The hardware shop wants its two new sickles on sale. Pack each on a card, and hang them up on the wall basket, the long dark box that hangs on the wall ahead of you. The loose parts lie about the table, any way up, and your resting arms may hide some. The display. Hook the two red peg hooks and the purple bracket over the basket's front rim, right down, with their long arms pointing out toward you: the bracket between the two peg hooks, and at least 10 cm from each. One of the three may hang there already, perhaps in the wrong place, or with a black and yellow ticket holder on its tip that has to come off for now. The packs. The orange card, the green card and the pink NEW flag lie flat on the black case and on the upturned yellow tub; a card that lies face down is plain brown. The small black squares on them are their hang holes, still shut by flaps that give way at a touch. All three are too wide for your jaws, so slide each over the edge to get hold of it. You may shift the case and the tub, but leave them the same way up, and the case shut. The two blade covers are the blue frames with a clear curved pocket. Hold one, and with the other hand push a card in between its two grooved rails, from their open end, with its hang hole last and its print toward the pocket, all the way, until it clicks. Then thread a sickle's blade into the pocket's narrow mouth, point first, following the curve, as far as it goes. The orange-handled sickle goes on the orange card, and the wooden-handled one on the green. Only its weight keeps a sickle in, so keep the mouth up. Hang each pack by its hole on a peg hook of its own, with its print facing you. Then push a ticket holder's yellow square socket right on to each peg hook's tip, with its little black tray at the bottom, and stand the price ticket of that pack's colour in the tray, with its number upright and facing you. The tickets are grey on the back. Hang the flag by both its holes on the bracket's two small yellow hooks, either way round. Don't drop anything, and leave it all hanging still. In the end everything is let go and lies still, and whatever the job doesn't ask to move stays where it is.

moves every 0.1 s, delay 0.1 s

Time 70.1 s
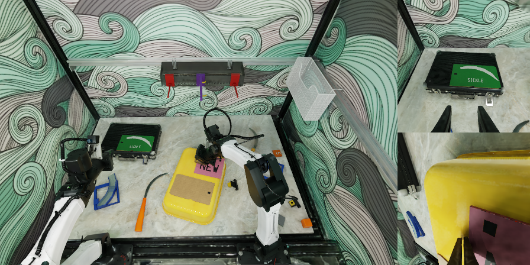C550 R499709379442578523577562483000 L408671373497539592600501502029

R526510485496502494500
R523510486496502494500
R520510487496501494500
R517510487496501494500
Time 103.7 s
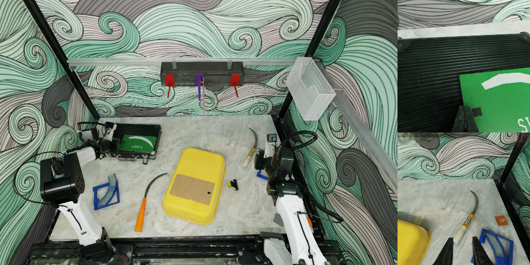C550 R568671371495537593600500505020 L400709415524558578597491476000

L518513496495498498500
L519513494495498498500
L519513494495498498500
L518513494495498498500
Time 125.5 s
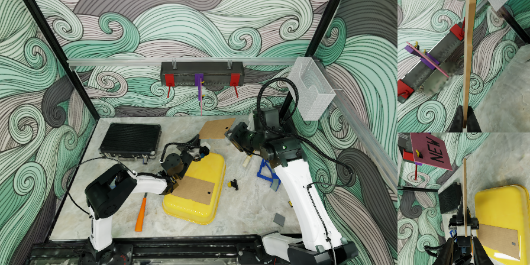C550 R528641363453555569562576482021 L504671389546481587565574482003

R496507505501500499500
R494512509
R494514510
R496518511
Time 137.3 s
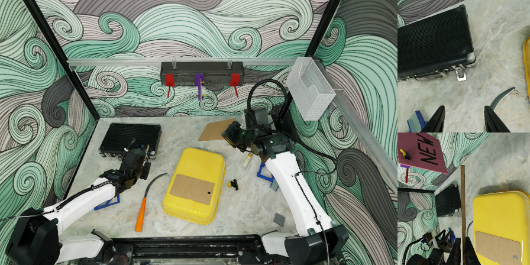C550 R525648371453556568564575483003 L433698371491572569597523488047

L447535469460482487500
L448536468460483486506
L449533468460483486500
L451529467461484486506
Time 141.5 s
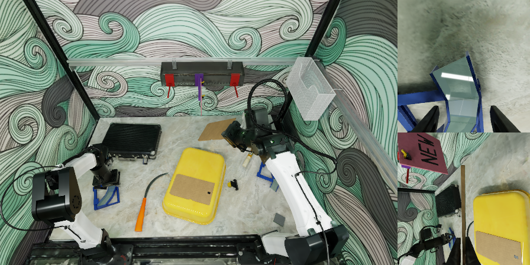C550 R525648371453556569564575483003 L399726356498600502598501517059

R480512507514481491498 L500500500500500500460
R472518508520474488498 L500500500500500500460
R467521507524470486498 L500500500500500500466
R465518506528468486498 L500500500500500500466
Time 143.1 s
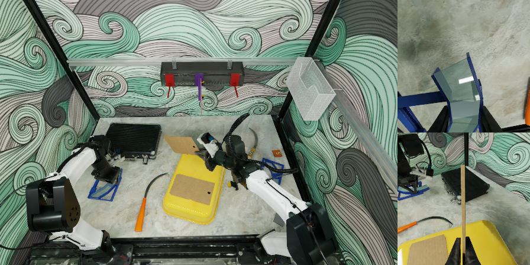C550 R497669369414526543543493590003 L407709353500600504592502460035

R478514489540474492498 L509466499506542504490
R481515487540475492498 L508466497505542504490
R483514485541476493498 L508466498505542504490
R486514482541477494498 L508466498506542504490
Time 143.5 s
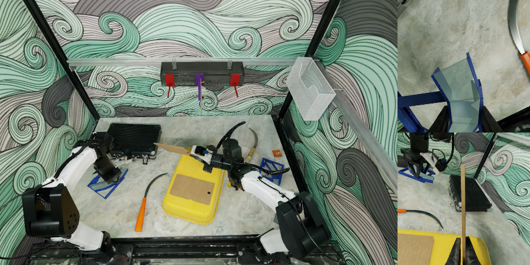C550 R492672368408521533523461589003 L410703350500600506572504430035

R487514480541478495498 L509466498506542504490
R489515477541478496498 L509466497506542504490
R490516475542479497498 L510465498506542504490
R492516474542479498498 L509466497506541504490
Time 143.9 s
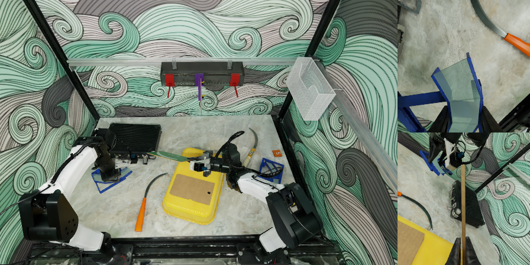C550 R488676364403515520502426567003 L413696348502600509533508406035

R493516472542480498498 L510466497506541503490
R495515470542481499498 L510466496506542503490
R497515468543481500498 L510466496506542503490
R498516468540483500498 L511466495506542503490
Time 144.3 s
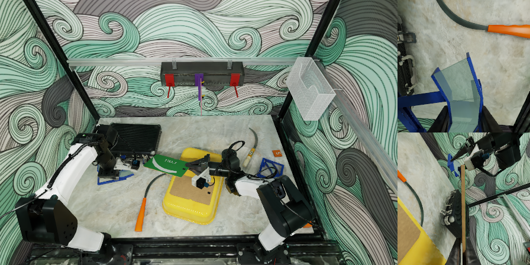C550 R487680357401511508493406532003 L415690347503599510493510401035

R499516469538484501498 L512467494505542502490
R489510474533486501498 L508473495505530501490
R479506480528488501498 L505480496504519500490
R468499489518491501498 L502485496503509500490
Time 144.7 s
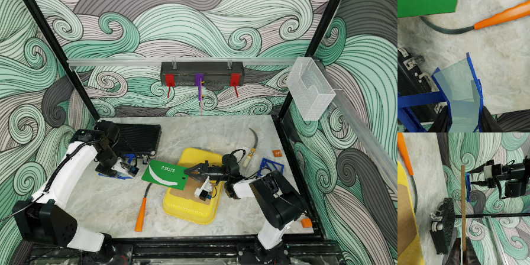C550 R484682350400509498491400498003 L416685346504599510461511408035

R461492500511495501498 L502486497504505499490
R473495504505499500498 L502486499504503499490
R487503503 L502486500505502499490
R497510503498502498498 L505488500504500497490
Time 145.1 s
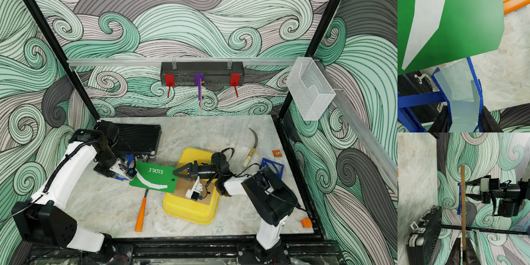C550 R475678349401506492495401485003 L414683346502599510457510410035

R497511502497502497498 L506492499503500496490
R498512502496502497498 L506495499501500496490
R498513502496502497498 L506498499500500497490
R498513502495503497498 L506499499500500497490
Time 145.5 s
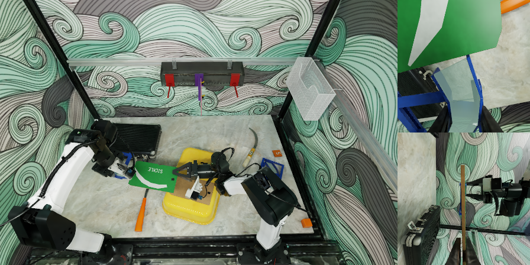C550 R474677349400506492496401484003 L414681346502599513457513411035

R498513502496503497498 L506500500500500497490
R498512502496502497498 L506500500500500497490
R499512502496502497498 L506500500500500496490
R499512502495502497498 L506500500500500496490
R505509501497502498498 L506500500500500496490
R511506500498502499498 L506500500500500496490
R517506499 L506500500500500496490
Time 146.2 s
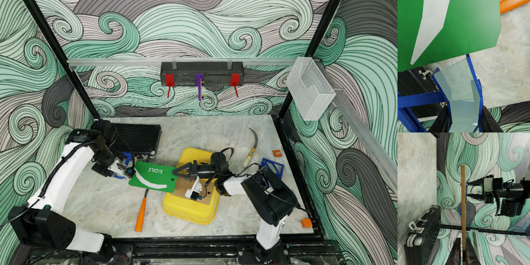C550 R474678349401506492495401485003 L415681346503599513457513411035

R521503498500502500498 L505500500
R520504501501504499498
R519504503502506498498 L489501502500498506490
R514499501503504499498 L487502503500498507490
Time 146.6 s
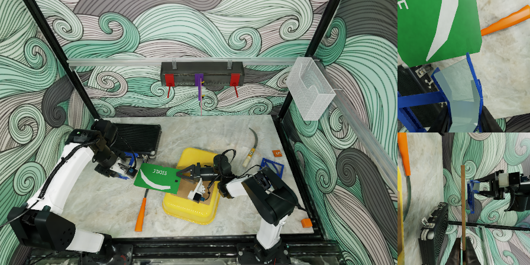C550 R478684350401511498490401490003 L420681345512598512457516411035

R504493500503502500498 L488502503500498507490
R497489500504500502498 L489502502500498507490
R493487499504499502498 L492502502500499505490
R494485499504498503498 L494502501500499503490
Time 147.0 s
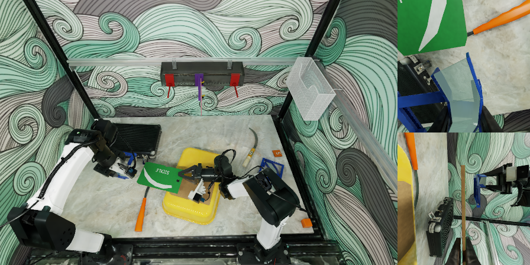C550 R478685351401513502487401491003 L417681345507599513457515411035

R494486499504498503498 L497502501
R495487499503498503498 L499502500
R494488499503497503498 L500502500
R493489500503497503498 L501502500
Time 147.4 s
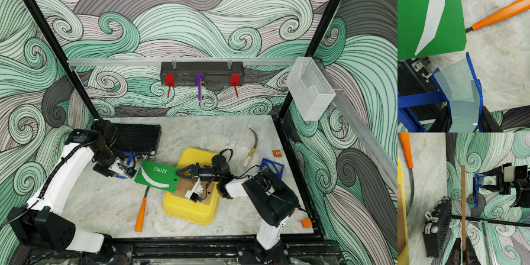C550 R476684352401513503487401489003 L416681345506599514457515411035

R494490500502497502498 L501502499
R496491499502497502498 L501502499
R499491498502497502498 L501502499
R501491497502497503498 L501502499
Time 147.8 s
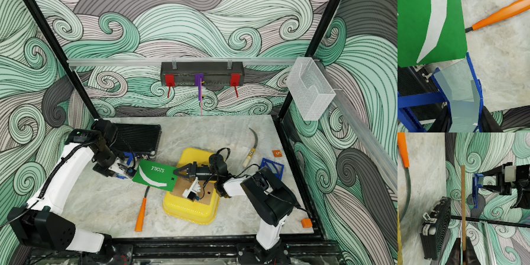C550 R474684353401513503487401489003 L416681345506599514457515411035

R501492496502497503498 L501502499
R501491496502497503498 L501502499
R501491496502496503498 L501502499
R501491497502497503498 L500502499
R501492497502497502498 L500502499
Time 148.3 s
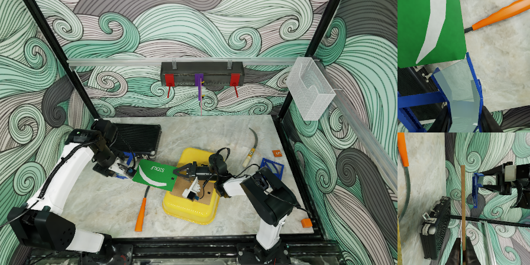C550 R474683352401512503488401489003 L416681345506599513457515411035

R500494497502497502498 L500502499
R500495498
R500496499
hold
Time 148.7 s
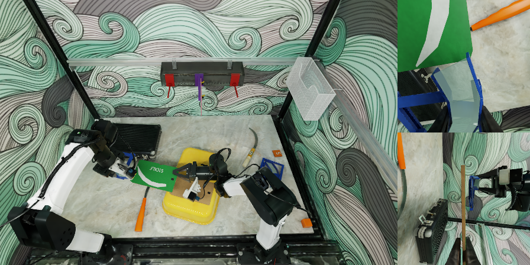C550 R474682351401510500490401487003 L417681345506599513457514411035

hold
hold
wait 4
R501496502499501502498
R501491503499500505498
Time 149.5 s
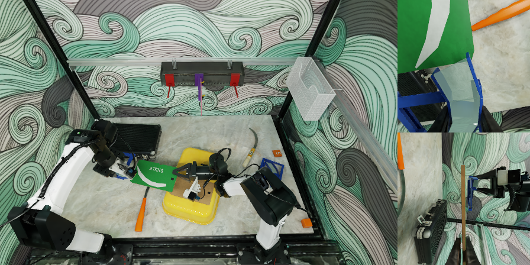C550 R474681351401510500490401487003 L417681345506599513457514411035

R499488502499500505498
R496489500499499504498
R493493499
R491496499
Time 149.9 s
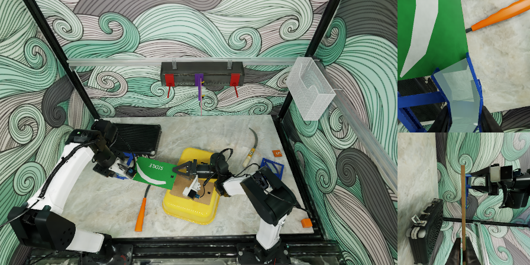C550 R474678352400506500494401488003 L416681345506599513457514411035

R491497500
R492498500
R494497499
R495497498
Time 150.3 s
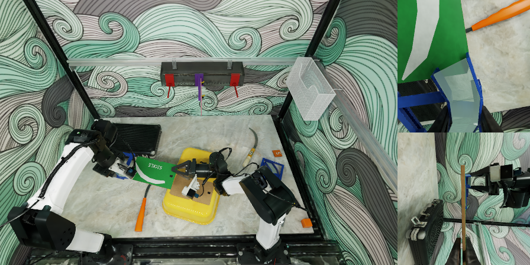C550 R473678353400506500494401489003 L416681345506599513457514411035

R496497498
R496497498
R496497499
R498497500
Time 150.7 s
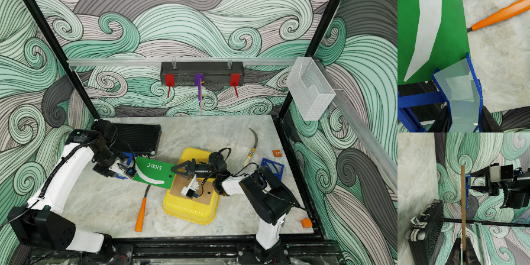C550 R472678353400506500494401489003 L416681345506599513457514411035

R499497500
R500498500
R500498500
R500498500
R500498500
R500498500
R500498500
R500498500
R500498500
hold
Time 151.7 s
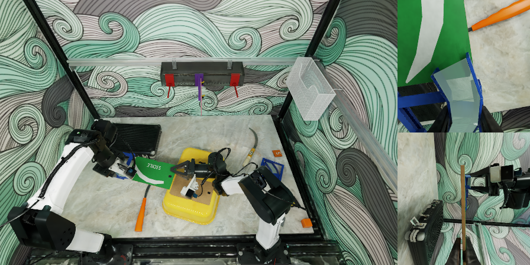C550 R472678353400506500494401489003 L416681345506599513457514411035

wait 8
R495499500
R491500501
R487502502502500501498
R486503503
R486504504502501502498
R486505505502501502498
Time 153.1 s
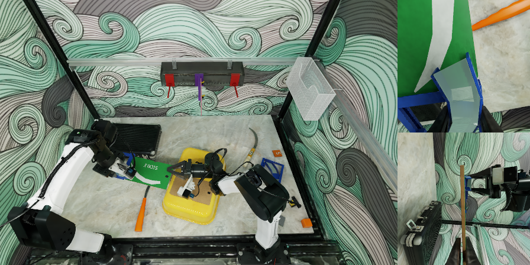C550 R467679353400504499496401487003 L416681345506599513457514411035

R484504506
R482503505501502500498
R480501504 L502500500
R481501504500501498498 L503500499
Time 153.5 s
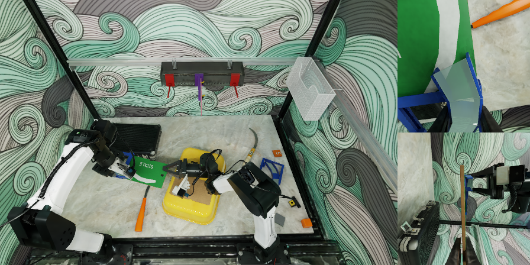C550 R462679355400503500497401486003 L415681346504599514458514410035

R483501503 L505500499
R485501502500501497498 L505500499
R487501502500501497498 L505500499
R487501502501501497498 L506500499
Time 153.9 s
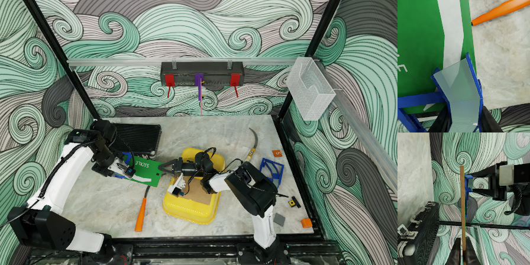C550 R458679355400504501496401487003 L415681346504599514458514410035

R488501502501501497498 L506500499
R488501502 L505500499
R489502502 L505500499
R491502501 L504500499
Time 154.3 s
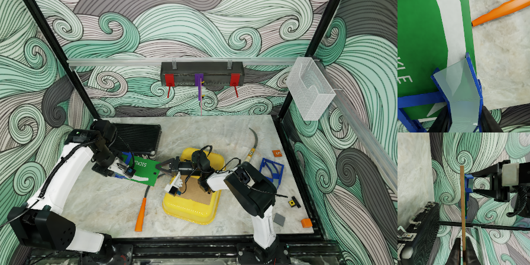C550 R456678356400505501495401487003 L415681346504599514458514410035

R493503500 L504500499
R494503500 L504500499
R495503500 L504500499
R495503500 L504500499
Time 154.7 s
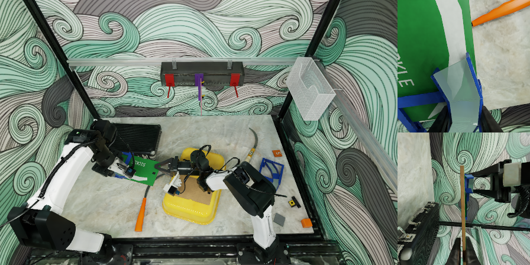C550 R455678356400505501495401487003 L415681346504599514458514410035

R495503500 L504500499
R496503500 L504500499
R496503500 L504500499
R496503500 L504500499
R496503500 L503500499
R497503500 L503500499
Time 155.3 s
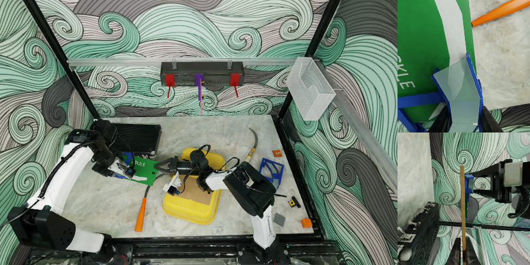C550 R454678356400505501495401487003 L415681346504599514458514410035

R498503500 L503500499
R498503499 L503500499
R499503499 L503500499
R499503500 L503500499
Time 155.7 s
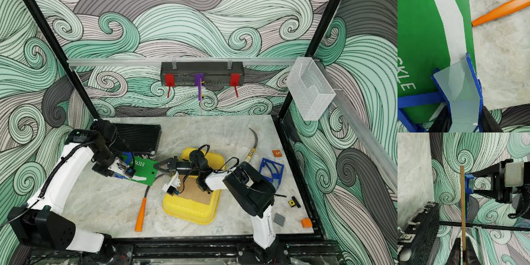C550 R454678356400505501495401487003 L415681346504599514458514410035

R489502502500500498498 L503500499
R479501504 L503500499
R472500506500500497498 L503500499
R471500506499500497498 L502500499
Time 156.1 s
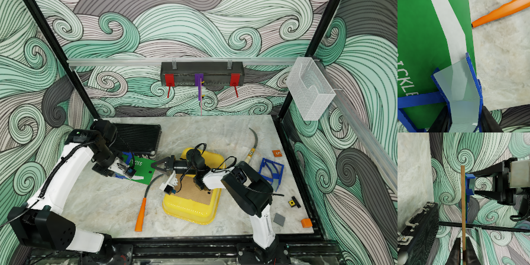C550 R449678358400506501493401486003 L415681346505599513458514410035

R475500505499500497498
R480501504
R484502504 L497500502
R485502503 L498500502
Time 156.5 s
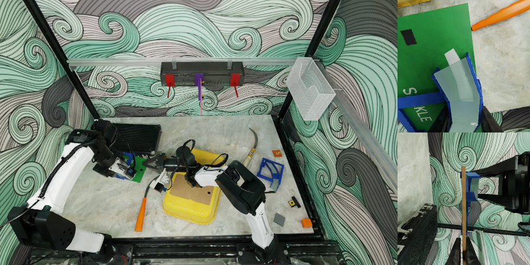C550 R441677360400508501492401485003 L416681346506599513458514410035

R487502501
R491502499 L502500499
R500502497497501498498 L504500498
R507501496497501498498 L505500498
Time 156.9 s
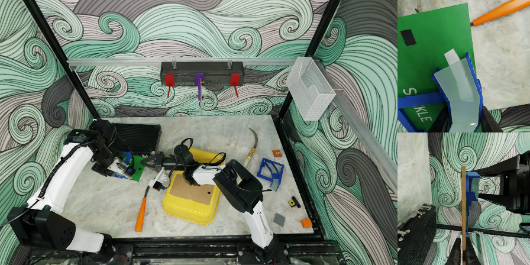C550 R440677361400508501492402484003 L415681346504599514459515410035

R511501496497501498498 L505500498
R512501495497501498498 L505500498
R514501495497501498498 L504500499
R515501495497500498498 L503500500
R517500495497500498498
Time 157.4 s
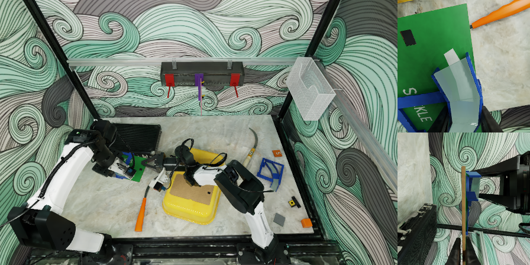C550 R441677360400508501491402485003 L416681345505599513458514410035

R518500495497500498498
R519500495497500498498
R519500496498499498498 L496500501
R516501497498499498498 L494500501
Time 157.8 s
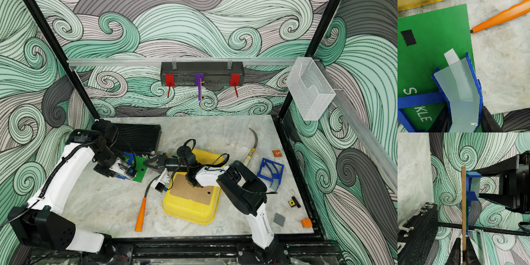C550 R443677359400509503491401486003 L418681345508599513457515411035

R514501496498499498498 L493500502500499503490
R513501495498498498498 L493500502500499503490
R513501496498498498498 L493500502501499503490
R513501496 L493499502501499503490
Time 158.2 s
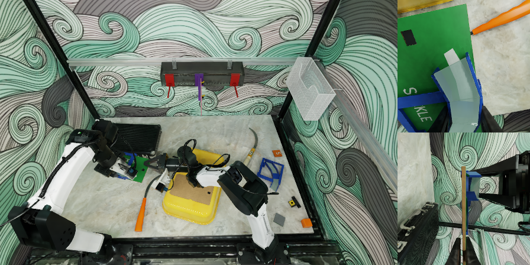C550 R444677359400509503490401486003 L418682345509599512457515411035

R512501496 L494499502501499503490
R511501496 L493499502501499504490
R508502497 L492499502501499505490
R507502497 L490499502501499505490
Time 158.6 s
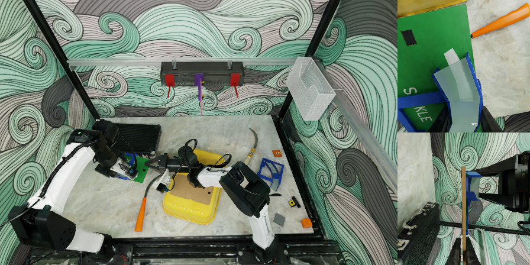C550 R445677359401510503489401487003 L419682345511599511456515411035

R506502498 L490499503501498505490
R505501498 L490499503502498505490
R504501498 L491499503502498504490
R503501498 L491498503502498504490
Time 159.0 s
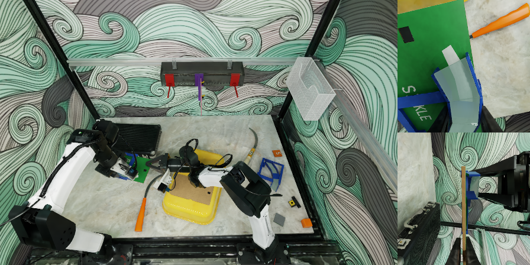C550 R446677359401511503489401487003 L419682345511599511456515412035

R503501498 L491498502501498505490
R495501498 L491499502501498505490
R487501499 L491498502501498504490
R487501500500498500519 L491498502502498504490
R488501501500498500519 L492498502502498504490
R491503501499499500513 L493499502501499504490
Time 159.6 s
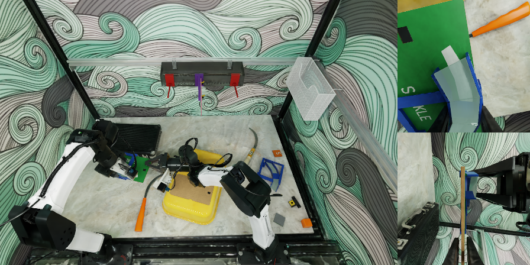C550 R445675359400510501490402484020 L417682345508599512457514411035

R492508502497500499500 L499499501
R492508502496500499500
R492507502496500499500
R512506502496501499500
